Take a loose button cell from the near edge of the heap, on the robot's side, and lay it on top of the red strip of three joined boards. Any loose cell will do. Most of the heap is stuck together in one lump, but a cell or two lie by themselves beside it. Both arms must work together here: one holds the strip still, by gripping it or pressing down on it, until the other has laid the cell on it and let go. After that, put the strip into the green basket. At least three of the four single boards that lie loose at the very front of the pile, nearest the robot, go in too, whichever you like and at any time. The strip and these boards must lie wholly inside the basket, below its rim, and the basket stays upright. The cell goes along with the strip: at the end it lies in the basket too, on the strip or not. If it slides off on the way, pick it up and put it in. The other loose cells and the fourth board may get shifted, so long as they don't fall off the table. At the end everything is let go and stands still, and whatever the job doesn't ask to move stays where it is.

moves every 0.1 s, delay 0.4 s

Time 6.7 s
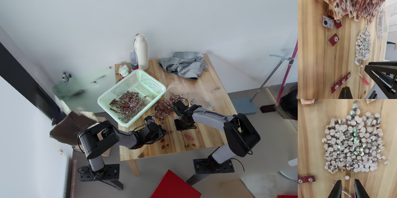C557 R548740352497599515598499522020 L525739347569559543558420516000

R496495505503500502500 L507492504
R497495504502500502500 L505493503
R498495503 L505494503
R498495503 L505494503
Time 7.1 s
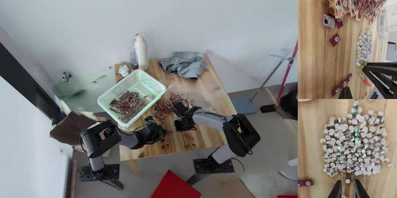C557 R548742352496599517598500522020 L526740347569559543558420516000

R498495503 L505494503
R498495503 L505494503
R498495503 L505494503
R498496503 L505494503
R498496503 L503496502
R498496503
R498496503
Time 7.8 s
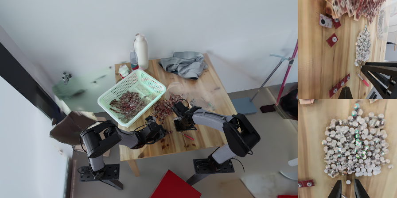C557 R548742353496598517598500522020 L526739347569558543557420516000

R498496502
R498496502
R498496502
R498496502
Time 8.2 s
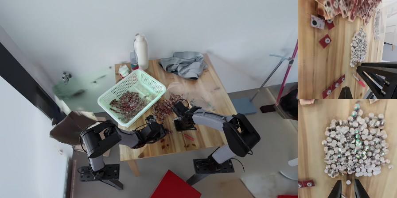C557 R548742353496598517598500522020 L528737348570557544556419516000

R498496502
R498496502
R498496502 L499502500
R498496502 L499502500
R498496502 L499502500
R498497501 L499502500
R498498501 L499502499
R498499501 L499502499
L498502499
R500501500 L499502499
R500503499499500499500 L499502499
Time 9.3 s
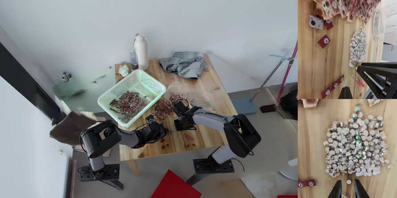C557 R547741353495598518598501522020 L528737348570557544556419516000

R501505499 L499502499
R501506498498500498500 L499502499
R502508498497500498500 L499502500
R503510497496500497500 L499502499
R503512496496500497500
R503513495495500496500
R504514495495500496500
R504515495494500496500
R504515495494500496500
R504515495494500496500
R500500500500500500500
hold
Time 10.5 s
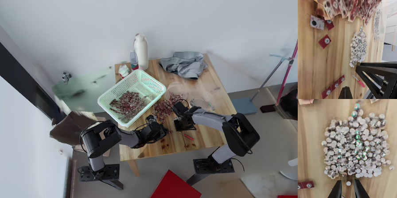C557 R548743353496598517598500522020 L528737348570557544556419517000

R500500499
hold
R501500500500500500495 L499501500500500500507
R501500500500500500495
R500500500500500500494
R500500499500500500494
R500500499500500500495
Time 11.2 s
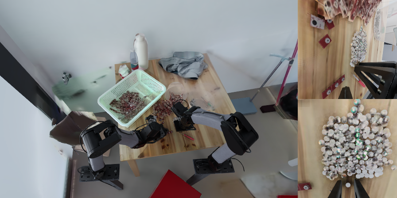C557 R548744352497599516598499522018 L528737348570557544556419517000

R500500499500500500495
R501500499500500500495
R501500500500500500495
R501500500500500500495
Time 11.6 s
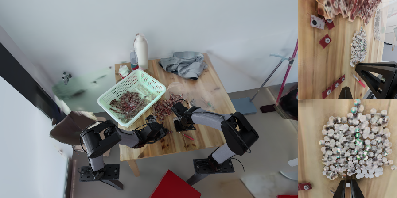C557 R548744353497599516598499522009 L528737348570557544556419517000

R501501499499500500495
R500495499499500500507 L498503499500500501500
R500489499 L496505499499500502500
R498481499500494501500 L495507498499500503500
R496473499501487503500 L494509497498500505500
R496477496501481503500 L492511497497500506500
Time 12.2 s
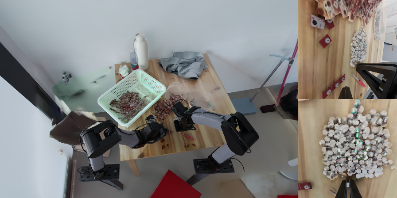C557 R548744353497599516598499522006 L528738348570557544556419517000

R496484493501477504500 L491513496497500506500
R496492492500474504500 L492512496497500506500
R495497491499473504500 L492511496497500506500
R495502489499472504500 L491512496497500506500
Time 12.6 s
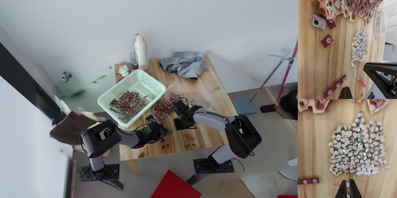C557 R546738354493598520596501527006 L527738348569558543557420517000

R494504488499471505500 L491512496497500506500
R492504489500471506500 L493510497498500505500
R489502493502471508500 L494510497498500504500
R487502494503470509500 L495508498499500504500
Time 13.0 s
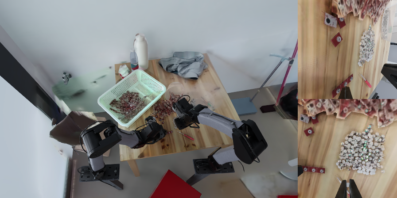C557 R545733355485596522588503547006 L526741347566562542560422519000

R487502494503470509500 L495507498499500503500
R487502494503470509500 L496505498
R487501493503470510500 L496505498
R487502493503470510500 L496505498
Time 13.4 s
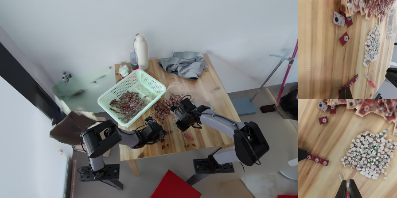C557 R544734353476595518573505568006 L525742346565564541562424520000

R487503492502470510500 L496505499
R486504491502470510500 L496505498
R486506491501470509500 L496505498
R486507491501470509500 L496504499
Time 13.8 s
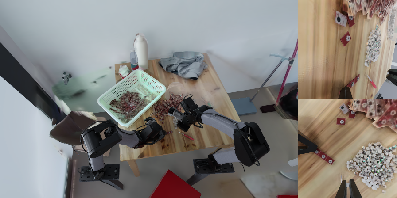C557 R543734353468593515556506583006 L525743346565564541562424520000

R486506492501470509500 L496504499
R485504493502470510500 L496504498
R484502494502470511500 L496504498
R483501494502470511500 L496504498
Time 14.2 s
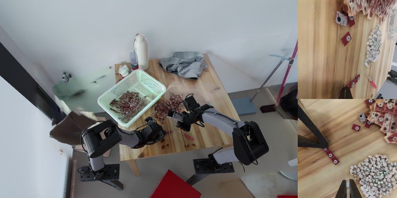C557 R541733352458590509529504596006 L524743346565564541562425520000

R483501493501470511500 L496504499
R483504491500472511500 L496504499
R484505490499476510500 L496504498
R486506488497479508500 L496504499
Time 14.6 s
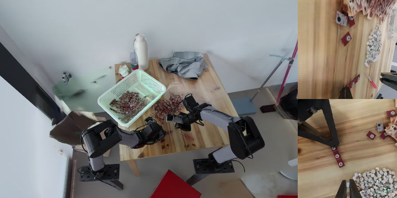C557 R538735351452588500502501600006 L524743346565564541562425520000

R489504489496485507500 L496504499
R489504489495489506500 L496504499
R490505488494493505500 L496504499
R489507488494495504500 L496504499
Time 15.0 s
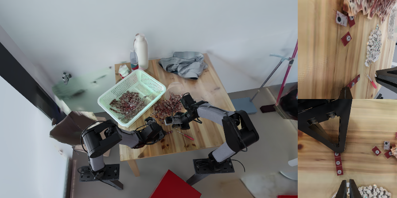C557 R535737351448585492478495597006 L524743346564564541562425520000

R489508488494495504500 L496504499
R490507489493496504500 L496504499
R492506489493497504500 L497504499
R493505490493497504500 L497504499
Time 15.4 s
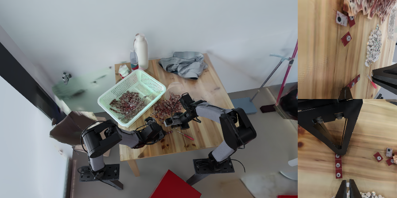C557 R534738351447584490471493595006 L524743346564564541562425520000

R493504490494497504500 L497504499
R493504490494497504500 L496504499
R493504490494497504500 L497504499
R494504489493497504500 L497504499
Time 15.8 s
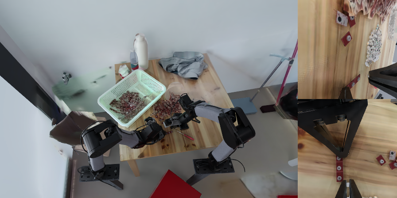C557 R533739351447584488469494595006 L524743346564565541563425520000

R494504489493497504500 L497503499
R494504489493498503500 L497504499
R494504489493498503500 L497504499
R494504489493498503500 L497504499
R494504489493498503500 L497503499
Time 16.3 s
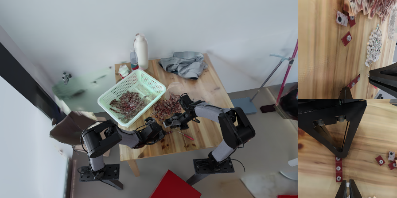C557 R532739351447584488469493595006 L524743346564565541563425520000

R494504489493498503500 L497504499
R494504489493498503500 L497503499
R494504489493498503500 L497503499
R494504489493498503500 L497503499
R495504491494498503500 L497504499
R497502494496499502500 L497504499
R498500497 L497503499
R499500497 L497503499
R499500498 L497503499
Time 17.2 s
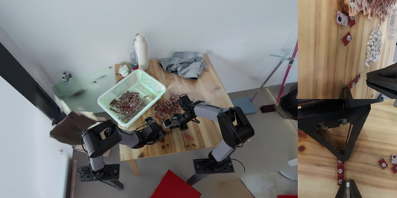C557 R531739350446583485468495594006 L524743346564565541563425520000

R500500498 L497503499
R500500498 L497503499
R500500498 L497503499
R500500498 L497503499
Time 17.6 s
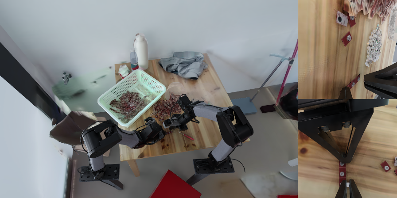C557 R531740349445582484467496594006 L524743346564565541563425520000

R500500497 L497503499
R500500496 L497503499
R500501495 L498503499
R500501495 L498502499
R500501495 L498502499
R501501496 L498502499
R501501496 L498502499
R501501497 L498502499
R501501497 L498502499
R501501497 L498501499
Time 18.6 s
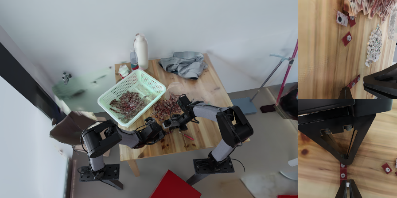C557 R530739348445582483466497594006 L524743346564565541563425520000

R501501497 L498502499
R501501497 L498502499
R501500497 L498501499
L499501500
L499502499
R500498501 L498502499
R500498501 L498501500
R500498501 L499501499
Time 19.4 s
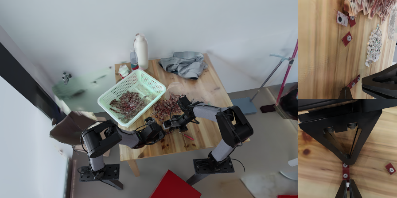C557 R531740347445582482467498594006 L524743346564564541563425520000

R500498501 L499501499
R500498501 L499501499
R500498501 L499501499
R500498501 L499501500
R500498501 L498501500
R500498501 L499501500
L499502499
L499501499
L498502500
L499501499
L499501499
R501502500499500500500 L499501500
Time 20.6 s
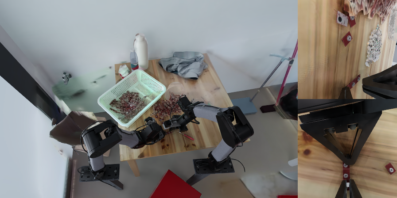C557 R531740347445582483467498594006 L524743346564564541563425520000

R501504500498500499500 L499501500
R502507499497500498500 L499501500
R502509498496500498500 L499501499
R502511497496500497500 L499502499
R502513496495500497500 L499501500
R503515496494500497500 L498502500
R504516496494500497500 L499501499
R503515496494500497500 L499502499
R503514495494499497500 L499501500
R503515495494499497500 L498502500
R503515495494499497500 L499501499
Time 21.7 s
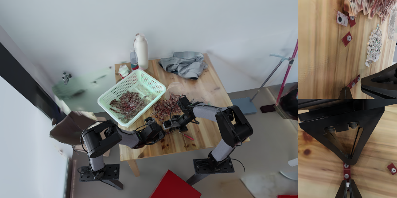C557 R531741347445582481467499594006 L524743346564564541563425520000

R500500500500500500500 L499501499
R500500500500500500500 L499502499
L499502499
L499501500
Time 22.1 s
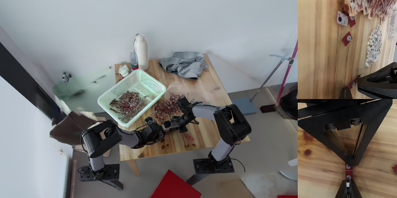C557 R531742346445581479467502594006 L524743346564564541563425520000

R501501500500500499523 L499501499
R501501500500500499523 L499501499
R501501500500500499513 L499501499
L499502499
L499502499
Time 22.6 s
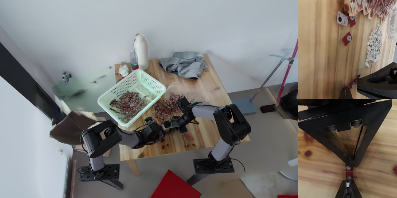C557 R530742346445581479467502594011 L524743346564564541563425520000

L499501500
R502503500499500499500 L499501499
R502506499498500499500 L499501499
R502508498497500498500 L499501499
R502509496496500498500 L499502499
R502509496497500498500 L499501500
R502509497497500498500 L499501500
R502509497497500498500 L499501500
R502509497497500498500 L499501499
R502509497497500498500 L499501499
R502509497497500498500 L499501499
R502508497497500498500 L499501499
R502506498 L499502499
R502504499 L499501500
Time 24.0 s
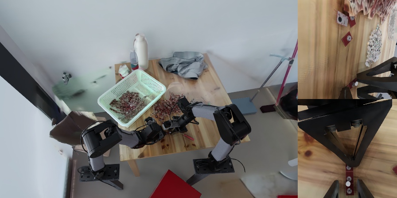C557 R531742346445581479467502594028 L524743346564564541563425520000

R502505499 L499501500
R502504498 L499502499
R501504498 L499501499
R501505498 L499501500
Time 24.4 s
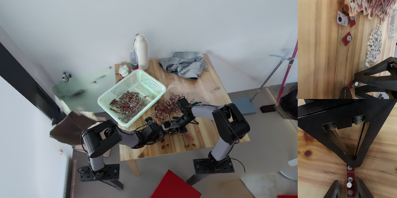C557 R531743346445581477467504594028 L524743346564564541563425520000

R502505498 L499502499
R502504499 L499501499
R502504499 L499501499
R502505499 L499501500
R502504499
R502504498 L499502499
R501505498
R501505498 L499501500
R502504499 L499501499
R502505499 L499501500
R502505499 L499502499
R502505498
R501504501
R500503503 L499501499
R500503503499500499495 L499501499
R500503503499500499495
R501503502500500498492 L499501499
R502503501499500498492
R502503501499500498492 L499501500
R502503501499500498492 L499501500
R502503500499500498493
